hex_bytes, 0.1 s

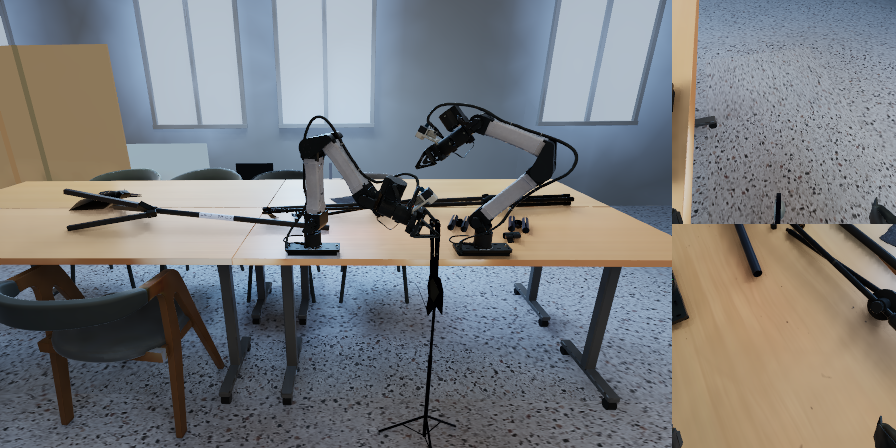R 317 286 1441, -68 63 37, 48 0 88, 92. L 315 446 1174, 89 35 -28, -29 -1 -96, 92. Camera 594, 0 34 94, 100 1 0

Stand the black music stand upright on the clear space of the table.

8008008008008008000007F87FE800800800800000
